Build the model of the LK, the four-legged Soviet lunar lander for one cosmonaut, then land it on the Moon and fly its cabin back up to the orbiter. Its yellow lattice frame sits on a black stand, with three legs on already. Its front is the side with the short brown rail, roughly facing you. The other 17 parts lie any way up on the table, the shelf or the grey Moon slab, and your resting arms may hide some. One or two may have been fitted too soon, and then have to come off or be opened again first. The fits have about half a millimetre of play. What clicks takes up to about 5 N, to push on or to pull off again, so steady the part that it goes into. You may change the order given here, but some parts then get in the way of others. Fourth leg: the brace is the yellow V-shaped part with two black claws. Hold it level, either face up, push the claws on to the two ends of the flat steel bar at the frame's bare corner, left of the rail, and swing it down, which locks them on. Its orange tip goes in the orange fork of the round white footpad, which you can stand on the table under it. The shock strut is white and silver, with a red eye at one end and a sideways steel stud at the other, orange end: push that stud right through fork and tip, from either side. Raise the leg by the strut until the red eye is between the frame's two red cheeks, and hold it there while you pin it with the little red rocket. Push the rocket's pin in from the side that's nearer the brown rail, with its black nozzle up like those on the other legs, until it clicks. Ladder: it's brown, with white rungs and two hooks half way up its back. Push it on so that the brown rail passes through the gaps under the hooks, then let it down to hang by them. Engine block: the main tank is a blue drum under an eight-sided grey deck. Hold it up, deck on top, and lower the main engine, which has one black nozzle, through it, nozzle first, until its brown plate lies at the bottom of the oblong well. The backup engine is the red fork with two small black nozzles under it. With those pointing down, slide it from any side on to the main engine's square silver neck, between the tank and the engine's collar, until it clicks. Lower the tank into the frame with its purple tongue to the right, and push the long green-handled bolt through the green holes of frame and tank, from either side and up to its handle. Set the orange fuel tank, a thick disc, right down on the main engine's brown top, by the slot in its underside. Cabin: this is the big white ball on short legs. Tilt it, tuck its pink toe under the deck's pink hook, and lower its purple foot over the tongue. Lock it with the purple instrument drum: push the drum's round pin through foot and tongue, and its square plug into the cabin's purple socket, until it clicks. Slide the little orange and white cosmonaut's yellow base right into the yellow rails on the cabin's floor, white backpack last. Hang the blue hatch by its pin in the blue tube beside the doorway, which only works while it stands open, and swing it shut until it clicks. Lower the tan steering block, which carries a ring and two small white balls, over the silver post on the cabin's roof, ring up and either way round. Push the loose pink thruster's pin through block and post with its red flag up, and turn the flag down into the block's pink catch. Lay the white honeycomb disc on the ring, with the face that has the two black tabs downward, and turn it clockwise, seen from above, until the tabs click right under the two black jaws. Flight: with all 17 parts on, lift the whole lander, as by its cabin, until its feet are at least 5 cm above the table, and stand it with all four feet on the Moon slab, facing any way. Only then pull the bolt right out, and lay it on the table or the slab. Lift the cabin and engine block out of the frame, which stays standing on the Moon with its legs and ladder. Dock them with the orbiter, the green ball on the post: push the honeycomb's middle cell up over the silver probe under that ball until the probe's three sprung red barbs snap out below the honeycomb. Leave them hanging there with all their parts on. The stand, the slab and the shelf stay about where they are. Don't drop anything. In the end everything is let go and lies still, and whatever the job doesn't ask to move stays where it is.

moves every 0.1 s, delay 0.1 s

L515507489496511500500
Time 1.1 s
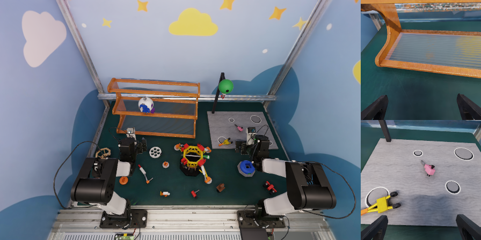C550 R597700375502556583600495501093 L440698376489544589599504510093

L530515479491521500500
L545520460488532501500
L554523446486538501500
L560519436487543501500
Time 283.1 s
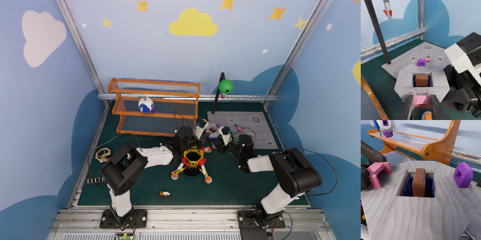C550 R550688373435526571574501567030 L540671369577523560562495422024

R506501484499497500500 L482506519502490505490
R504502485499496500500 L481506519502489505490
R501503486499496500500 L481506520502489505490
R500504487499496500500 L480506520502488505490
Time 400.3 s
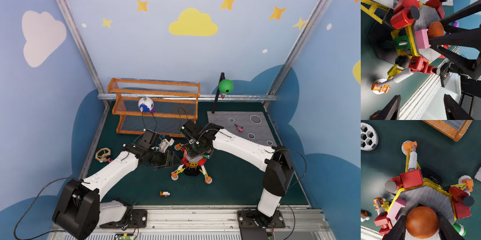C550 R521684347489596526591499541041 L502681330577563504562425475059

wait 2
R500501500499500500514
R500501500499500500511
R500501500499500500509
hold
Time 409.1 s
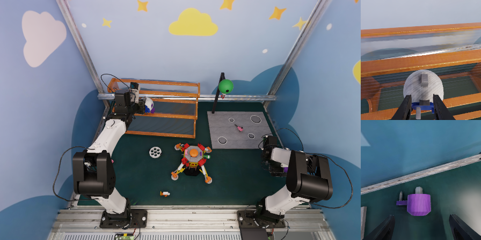C550 R644708337574568500481522404073 L454653407520543588598498479031

R507511509503498502500 L505499515
R506510510503498502500 L505499513
R504508509503497502500 L504499512
R503508508503498502500 L504500511
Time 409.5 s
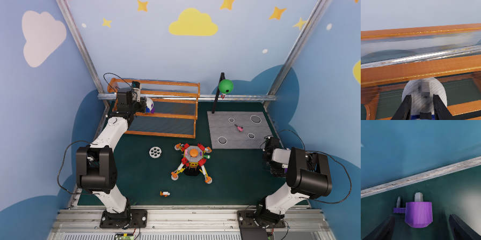C550 R647711337574567500481521404073 L455654411520542589598498479031

R503508506502498503500 L505501510
R503509505502499503500 L505502510
R502508505502498503500 L505500508
R499506506502498503500 L503499506
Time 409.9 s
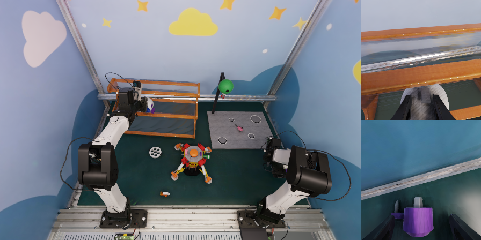C550 R649713337574568499480521404073 L455655413520542589598498479031

R498504507503498502500 L503498504
R498503508503498502500 L503498503
R498503507503498502500 L503499503
R497503506502498503500 L503499503
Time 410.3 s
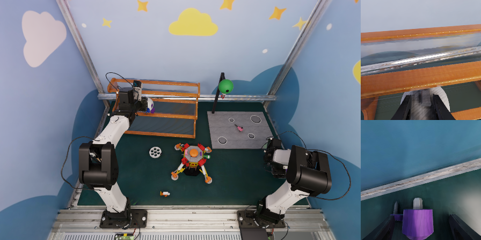C550 R649713337574568500481521404073 L455655413520541589598498479031

R497504506502498503500 L503498503
R497503506502499503500 L503499503
R497503506502499503500 L503499503
R497503506502499502500 L503499503
R497503506502499502500 L503499503
R497503506503499502500 L503499503
R498502506503499502500 L502499503
R498502506503499502500 L501499502
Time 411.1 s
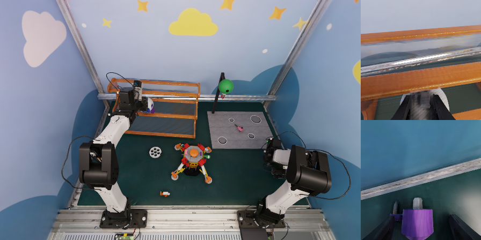C550 R649713337574568500481521404073 L456655414520541589598499479031

R498502506503499502500
R497502506503499502500
R497502506503499502500
R498502506502499502500
R498502505502499502500
R498502505502499502500
R498502505502499502500
R498502505502499502500
R498502505502499502500
R498501505
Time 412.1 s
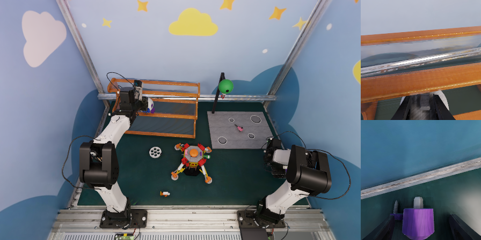C550 R648714338573569501481521404073 L456654414520540589598499479031

R499500504
R499499504
R500499503
R500499503
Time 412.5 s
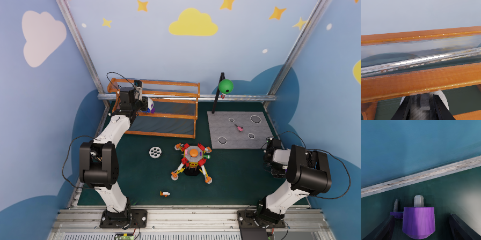C550 R648714338572569501481521404073 L456654414520540589598499479031

R500499503
R500499503
R500498503
R500498503
R500498503
R500498503
R500498503
R500498503
R501498502501500500460 L500500500499500500469
R501498502501500500460 L500500500499500500469
R500499502501500500470 L500501499499500500488
R499500500500500500486 L500501499499500500489
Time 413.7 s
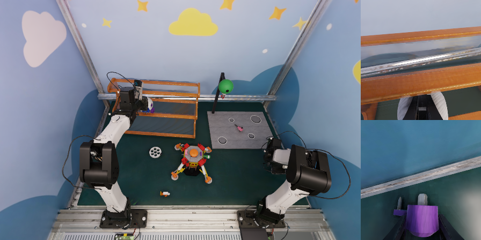C550 R648714339572569502481522404040 L456654415519541589598499479012

R499500500500500500487 L500501499499500500489
R500500499500500500487
hold
hold
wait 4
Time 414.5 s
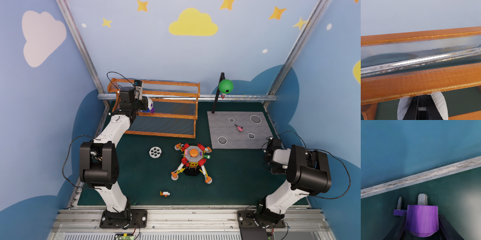C550 R648714339572569502481522404040 L456654415520541589598499479012

hold
R499495498499500501490 L500497500500500500490
R498489496 L500494501501500500490
R497483496 L500492501
R497478497 L500489502503500500490
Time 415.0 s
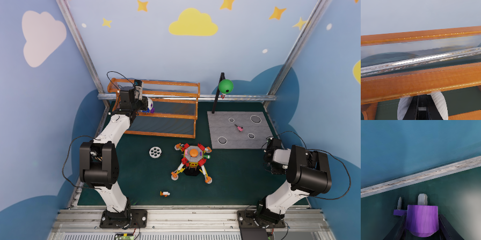C550 R648713337571570501481521404040 L456654414519542589598499479012

R497476499 L500488502504500500490
R495477498 L500486503505500500490
R493477497 L500486503505500500490
R492477497 L500486503505500500490
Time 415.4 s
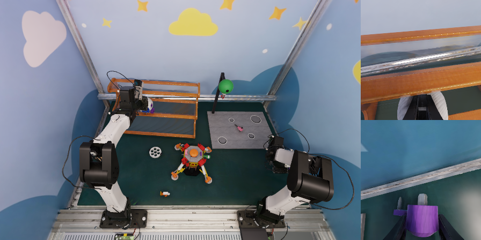C550 R647707337571570502481521404040 L456654414519542589598499479012

R493477497 L500486503505500500490
R494479497 L500486503505500500490
R496482497 L500486503505500500490
R497483498 L501487503505500500490
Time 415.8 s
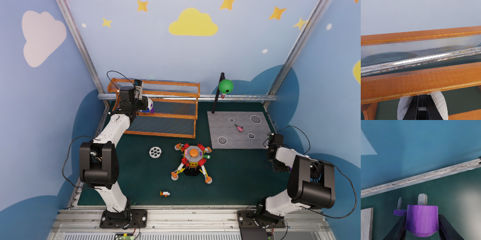C550 R644702337571571502481521404040 L456654414519542589598499479012

R498483499 L501488502504500500490
R498483501 L500490502504500500490
R498482501502501497490 L500491502503500500490
R499484501502501497490 L500492501503500500490
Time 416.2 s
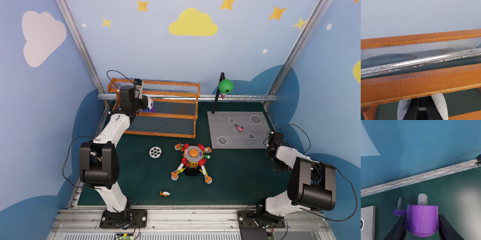C550 R643700337570571501481521404040 L456653415520541589598500479012

R500486500502501497490 L500492501503500500490
R502488500501501497490 L499493501
R502489500501501497490 L499493501
R502489501501501497490 L499493501
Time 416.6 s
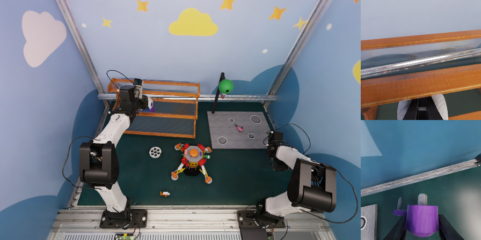C550 R643699337570571502481521404040 L456652415520541589598500479012

R502489501501501497490 L499493501
R502489501502501497490 L499493501
R502489501502501497490 L499493501
R502489501502501497490 L499494501
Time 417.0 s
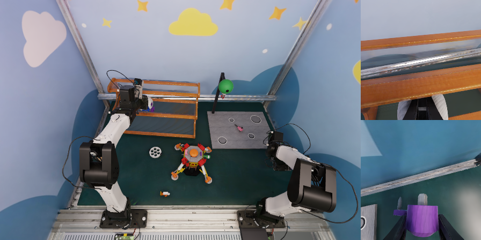C550 R643699337570571502481521404040 L456652415520540589598500479012

R502489501502501497490 L499495500
R502490501501501497490 L499496500
R502490501501501497490 L499496500
R502490501501501497490 L499496500
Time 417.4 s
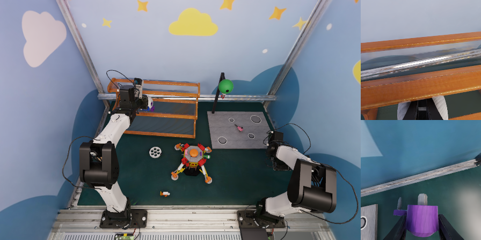C550 R643699337570571502481521404040 L456652415520540590598500479012

R502492500501501497490 L499496500
R503492500501501497490 L499496500
R503492500501501497490 L499496500
R503492500501501497490 L499497500
R503492500501501497490 L500497500
R503492500501501497490 L500497499
R503492500501501497490 L500498499
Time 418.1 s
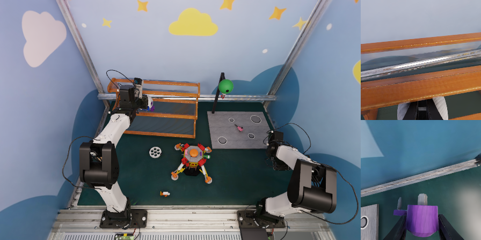C550 R643698337570571502481522404040 L456651415520539590598500479012

R502493500 L500498499
R502496500 L500498499
R501498500 L499498499
L499498499
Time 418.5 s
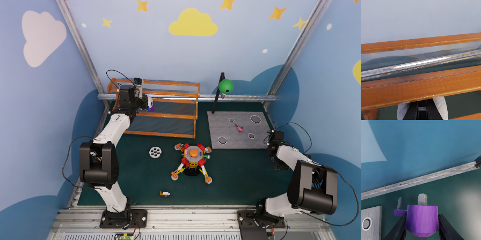C550 R644697337572570502481523405040 L456651415520539590598500479012

L500498499
L500498499
L500498499
L499499493499500499490
L499501487
L499501482498500500490
L499501477
L499503476497500500490
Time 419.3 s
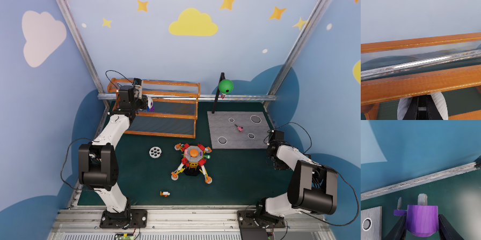C550 R644696337572569502481523405040 L456649413520538590598500479012

L498508475495500500490
L498512475494500500490
L498514475494500500490
L499514474494500500490
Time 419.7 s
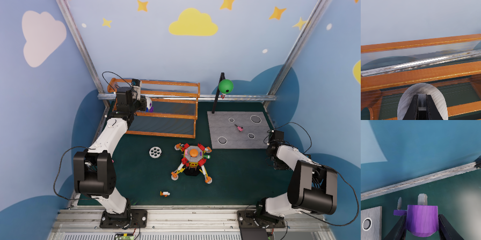C550 R644696337572569502481523405040 L456647407520537591598501479012

L499513474494500500490
L499513480494500500490
L499513482494500500490
L499515483494500500490
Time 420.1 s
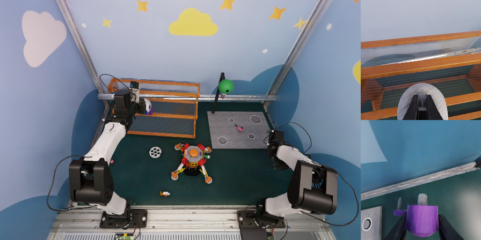C550 R644696337572569502481523405040 L455645402520536591598501479012

L499518482494500500490
L499518484494500500490
L500515485494500500490
L499514486494500500490
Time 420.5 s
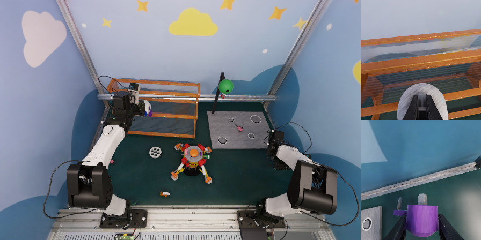C550 R644696337572569502481523405040 L455645399520537591598501479012

L499514485494500500490
L499515484495500500490
L499517486494500500490
L499518489494500500490
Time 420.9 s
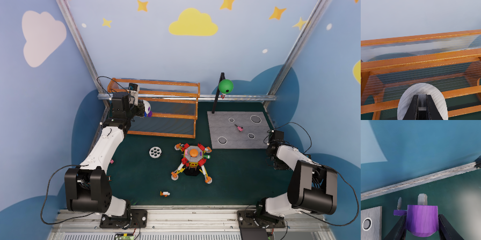C550 R644696337572569502481523405040 L455644397520537591598501479012

L499517493494500500490
L500518493494500500490
L500518493494500500490
L500518493494500500490
L499518493494500500490
L499517493494500500490
L499515494495500500490
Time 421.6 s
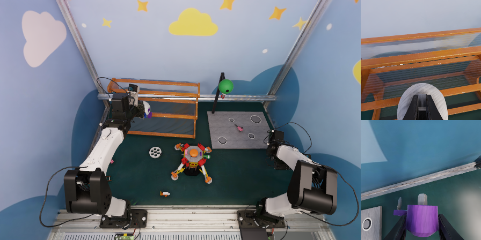C550 R644696337572569502481523405040 L455645396520538590598500479012

L500512495496500500490
L500511495497500500490
L500511495497500500490
L500510496497500500490
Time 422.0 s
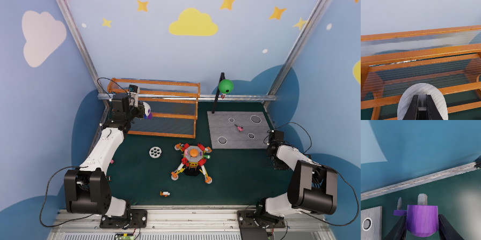C550 R644696337572569502481523405040 L455646396520539590598500479012

L499508496
L499507496
L500507496
L500507496
L500508496
L500508496
L499508496
L499508496
L500507496
L500507496
R495501501500496502490 L499508492
R491502502500493504490 L498508488497499499490
R484502502501488506490 L502508483497498498490
R478502501502484508490 L505508480497496498490
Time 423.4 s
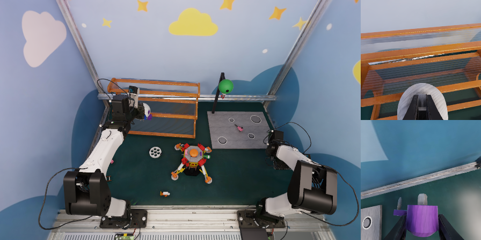C550 R642696338571570504484523404040 L455646394520539590598500479012

R472503499502480510490 L514509476496496496490
R469504499502477510490 L522511473496496495490
R467505500503475511490 L528512472496496494490
R466505501503475511490 L528512473496494494490
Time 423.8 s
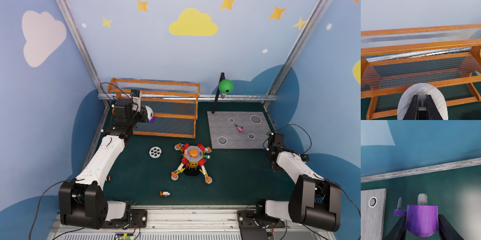C550 R635695337564574519499525403040 L462645386520537591598498479012

R465505502503474512490 L526512474495493494490
R464506503503474512490 L524512475495492494490
R463507501502473512490 L523513476495492495490
R462507500502473512490 L523514476495491495490
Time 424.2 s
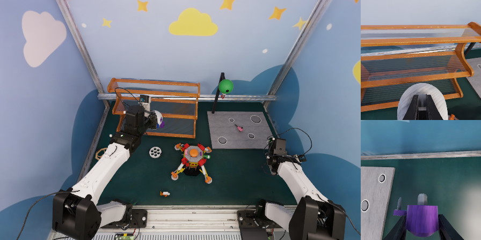C550 R627695337552578535517531406040 L474645378521536591598492480012

R462507500502473511490 L523515477495491495490
R461507499502472511490 L522515477496491495490
R460506499503472511490 L520514477496491495490
R460505499503472512490 L520513477496490495490
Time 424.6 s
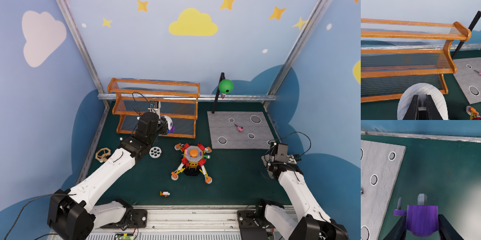C550 R618694337536581547534536413040 L486645370522536591597487482012

R460504499503472512490 L520512478496490496490
R459505499504472511490 L521512478497490496490
R459505499504472511490 L521511479497490496490
R460504498504472511490 L522510481497490496490
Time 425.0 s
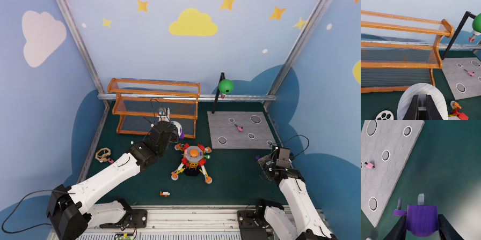C550 R608694336516581556549543424040 L497646361522536591597481484012

R460502499505472512490 L522509482497490497490
R460501498505472512490 L523506483498490497490
R460501497506472512490 L523506482498491497490
R460499497506472512490 L524507481499491497490
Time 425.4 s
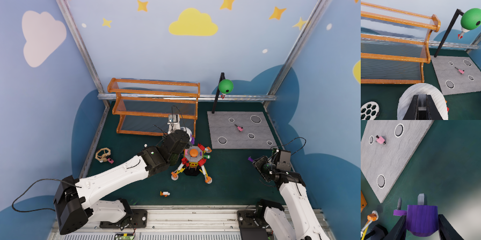C550 R599694336496580560560549437040 L508646354522536591596476486012

R460499497507472512490 L522510483499492498490
R460497497507472512490 L520511486499493499490
R460496497508473512490 L509515493499493501490
R461495497509473512490 L500517497499493502490
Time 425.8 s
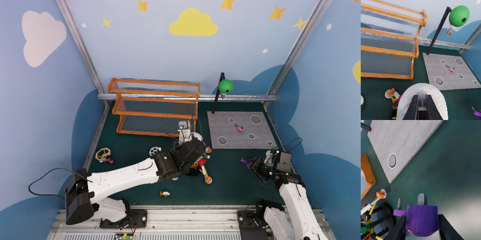C550 R590693335476577560568557454040 L518648348524536590595471487012

R461494497509473512490 L494514501499493503490
R460494497510472512490 L492512501499494504490
R460493497510472512490 L493513502499495505490
R460492497511472512490 L493513502499496505490
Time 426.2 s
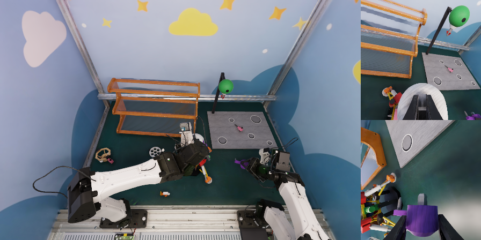C550 R582693334458572555570564470040 L518648348522535591594469489012

R460491497511472513490 L493513502499496506490
R461490496511472513490 L493513501499496506490
R461490495511472513490 L494513501499496506490
R461488495512472514490 L493513501499496506490
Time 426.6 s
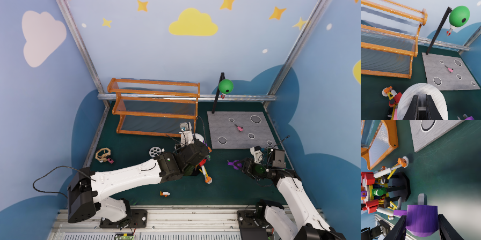C550 R573693333441566546569571487040 L518648348522535591595469489012

R462487495512473514490 L493513502499496505490
R463485496512473515490 L493513502499496506490
R463483496513473515490 L493513501499496506490
R464482496513474516490 L494513501499496505490
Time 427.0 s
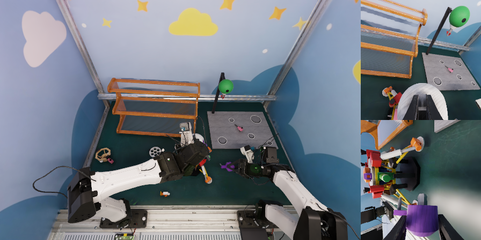C550 R564695331426560531564577503040 L518648348522535591595469489012

R473480498513480514490 L494513501499496505490
R475479499513482514490 L493513501499496506490
R477480499512483513490 L493513501499496506490
R476481498510482513490 L493513502499496506490
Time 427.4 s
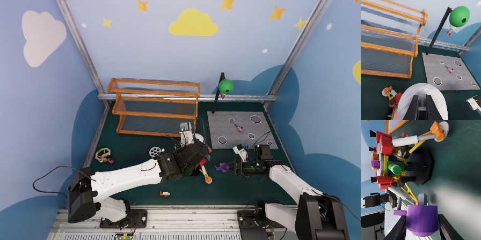C550 R557694331418554521557581516040 L518648348522535591594469489012

R482483498509486511490 L493513502499496506490
R484483498508488511490 L493513501499496506490
R484484497507489511490 L494513501499496506490
R483485497506488512490 L494513501499496506490
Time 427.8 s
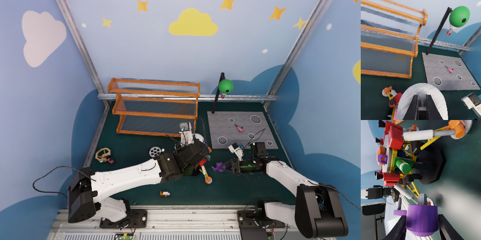C550 R554693331415551514553582523040 L518648348522535591594469489012

R484485497506489512490 L493513501499496506490
R485485497506490511490 L493513502499496506490
R485485496506490511490 L494513501499496506490
R488485497506492511490 L494513501499496506490
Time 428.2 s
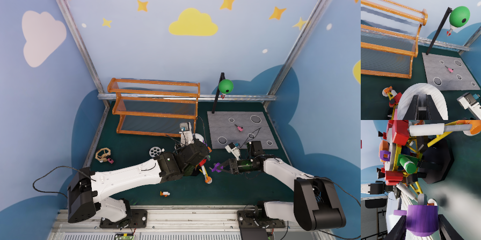C550 R551693330413548509549583527040 L518648348522535591594469489012

R490485498505493510490 L494513501499496506490
R493485498505495510490 L494513501499496506490
R493485498504495509490 L494513501499496506490
R493486497504495509490 L494512501499497505490
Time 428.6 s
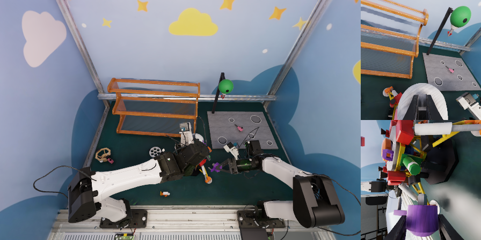C550 R550693330412547508547583529040 L517649348520536591595471490012

R494486497504496509490 L495508500499498504490
R494487496503496509490 L496505500
R494487496503496509490 L497504500
R494487496503496509490 L498504500
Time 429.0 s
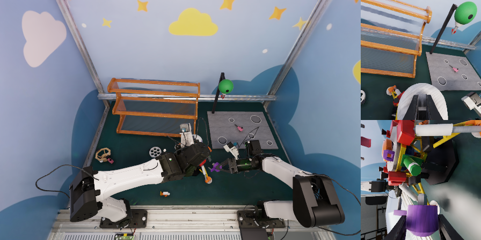C550 R550693331412547508547583529040 L517650348518536591596473492012

R494487496503496509490 L498504500
R494487496503496509490 L498503500
R494488496503496508490 L498503500
R495490497502497507490 L498504500
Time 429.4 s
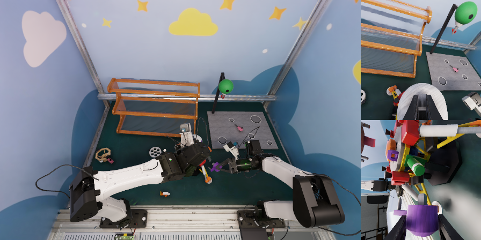C550 R549691330410544507544584531040 L517651348518537591596473492012

R497493497502498505490 L498503500
R498495497501498504490 L498503500
R498496497501499503490 L498503500
R498497497 L498503500
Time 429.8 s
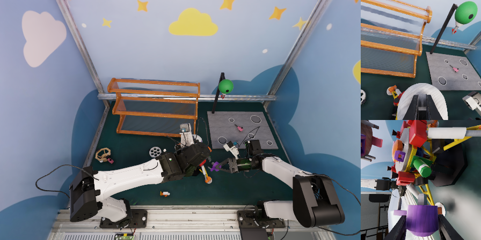C550 R549690330409542507542585533040 L517651348518537591596473492012

R499497497 L498503500
R499497497 L498503500
R499497496 L499503500
R499497496 L499503500
